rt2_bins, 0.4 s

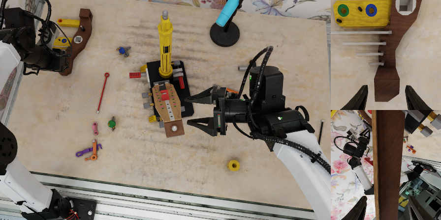R 308 -40 207, -4 95 -32, -74 -24 -62, 59. L 450 406 67, 25 0 -97, 4 -100 1, 54. Camera 159 1 764, 25 4 -97, 13 -99 -1

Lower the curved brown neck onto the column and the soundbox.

0 128 128 128 128 128 128 88 130 129 119 128 128 128 104
